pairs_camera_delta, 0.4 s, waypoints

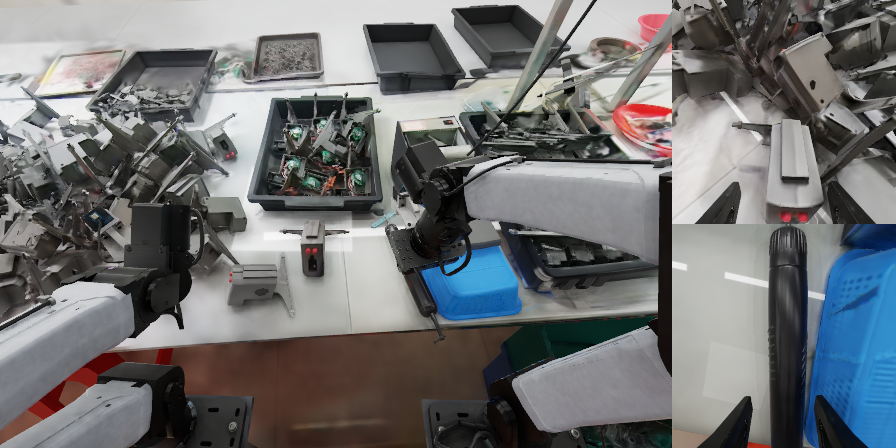R 138 69 601, -5 47 88, 97 -21 16, 46. L -321 65 574, -59 -5 81, 63 -65 42, 63. Camera 569, -1 -63 -78

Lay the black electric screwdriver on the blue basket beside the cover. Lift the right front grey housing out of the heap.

R: position x=-2 y=+9 z=+37 rotation rx=-1.7 ry=+0.4 rz=-0.5 grip=-1 | L: position x=+0 y=+19 z=+32 rotation rx=-6.9 ry=+1.6 rz=-0.1 grip=+1
